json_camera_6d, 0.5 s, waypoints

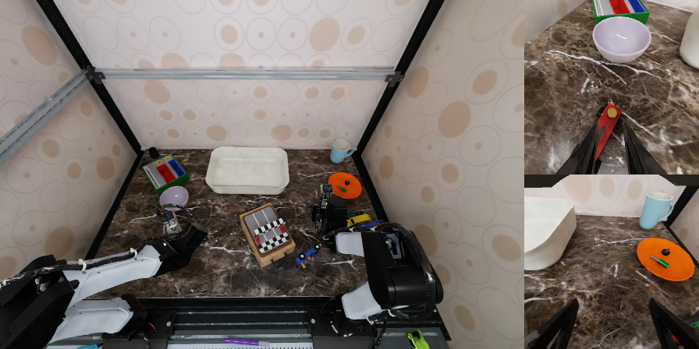R 235 114 847, 2 -35 94, 100 -3 -4, 92. L -300 218 769, -37 -11 92, 88 -37 30, 32. Camera 795, 1 -64 -77
{"right": {"position": [0.235, 0.114, 0.847], "rotation": [-0.042, -0.936, -0.349, 0.999, -0.032, -0.035], "gripper": 0.092}, "left": {"position": [-0.300, 0.218, 0.769], "rotation": [-0.312, -0.921, -0.234, 0.877, -0.374, 0.302], "gripper": 0.032}}

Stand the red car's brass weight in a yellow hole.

{"right": {"position": [0.235, 0.114, 0.847], "rotation": [-0.042, -0.936, -0.350, 0.999, -0.032, -0.035], "gripper": 0.092}, "left": {"position": [-0.308, 0.213, 0.791], "rotation": [-0.295, -0.927, -0.233, 0.884, -0.358, 0.301], "gripper": 0.032}}
